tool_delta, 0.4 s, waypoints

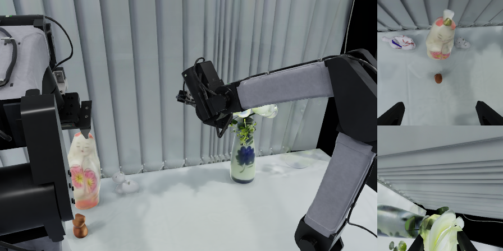R 104 307 777, 33 30 90, 22 -95 24, 34. L -260 285 556, -6 88 48, 98 -3 18, 92. Camera 560, 0 43 90, 100 0 0

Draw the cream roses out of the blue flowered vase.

R499501497503500496466 L502556523489522507500
